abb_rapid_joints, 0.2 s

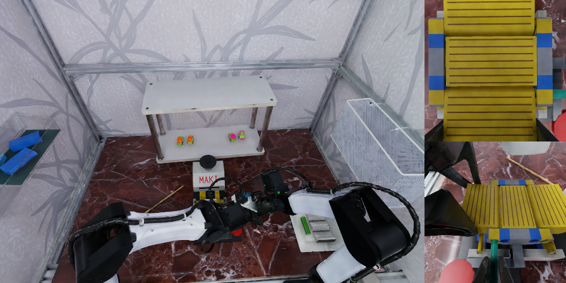R joints 20 90 36 -5 -53 -54, 235 -76 81, 0 86 -52, 100 -1 -1, 7. L joints -66 102 68 -44 -24 -65, 201 8 75, 44 0 -90, 1 -100 0, 76. Camera -116 22 828, 70 -4 -72, -6 -100 0
T_ROB_R: MoveAbsJ [19.6,90.1,36.1,-5.2,-53.0,-54.2], vmax, fine, tool0;
T_ROB_R: g_MoveTo 6.9;
T_ROB_L: MoveAbsJ [-65.9,102.2,67.6,-44.1,-24.4,-65.4], vmax, fine, tool0;
T_ROB_L: g_MoveTo 75.8;

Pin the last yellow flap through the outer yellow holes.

T_ROB_R: MoveAbsJ [21.3,91.3,35.6,-0.8,-52.6,-51.8], vmax, fine, tool0;
T_ROB_R: g_MoveTo 0.0;
T_ROB_L: g_MoveTo 65.1;
